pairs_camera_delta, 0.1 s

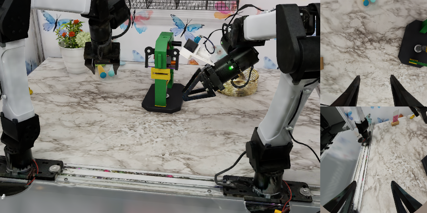R 69 -34 974, -83 54 17, 6 -21 98, 74. L -173 -113 1176, -5 61 79, 100 1 5, 59. Camera 617, 0 -88 -48

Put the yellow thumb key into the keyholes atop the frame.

R: position x=+0 y=+0 z=+0 grip=+1 | L: position x=-28 y=-3 z=+0 rotation rx=-0.4 ry=-0.6 rz=-0.9 grip=-6
